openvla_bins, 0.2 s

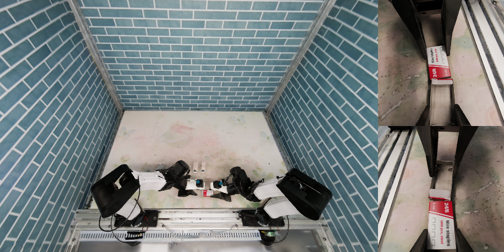R 124 359 834, -84 35 40, -1 -76 65, 31. L 34 346 825, 69 54 48, -15 76 -64, 28. Camera 884, 1 -63 -77

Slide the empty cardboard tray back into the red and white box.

128 128 128 128 128 128 81 128 129 129 128 128 128 76
